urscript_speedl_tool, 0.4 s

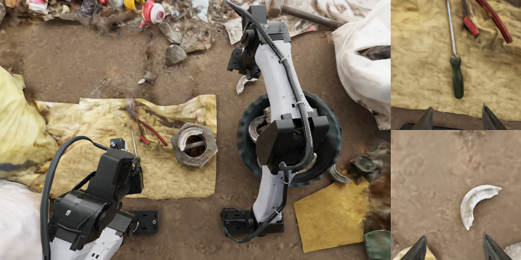R 173 598 370, 5 97 25, 96 2 -28, 60. L -187 588 15, -5 95 32, 99 1 11, 52. Camera 710, 2 97 25, 100 -2 0

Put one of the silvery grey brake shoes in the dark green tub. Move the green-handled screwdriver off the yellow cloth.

speedl(in_tool([-0.073, 0.064, 0.068, -0.11, -0.31, 0.07]), a=5) # right
rq_move(88) # right
speedl(in_tool([-0.036, 0.007, 0.076, 0.01, -0.02, -0.05]), a=5) # left
rq_move(110) # left
